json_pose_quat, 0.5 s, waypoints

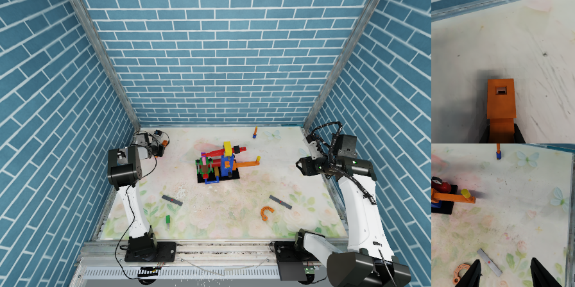R 274 -321 257, 60 14 -78, 22 -98 -1, 50. L 553 368 14, 70 -22 -68, -30 -95 0, 20. Camera -123 35 861, 64 0 -77, 0 -100 -1
{"right": {"position": [0.274, -0.321, 0.257], "rotation": [0.041, -0.939, -0.103, -0.326], "gripper": 0.050}, "left": {"position": [0.553, 0.368, 0.014], "rotation": [0.060, 0.906, -0.139, 0.396], "gripper": 0.020}}

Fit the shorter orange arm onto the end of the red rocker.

{"right": {"position": [0.310, -0.292, 0.277], "rotation": [0.144, -0.930, 0.007, -0.338], "gripper": 0.044}, "left": {"position": [0.554, 0.351, 0.050], "rotation": [0.051, 0.894, -0.175, 0.410], "gripper": 0.000}}
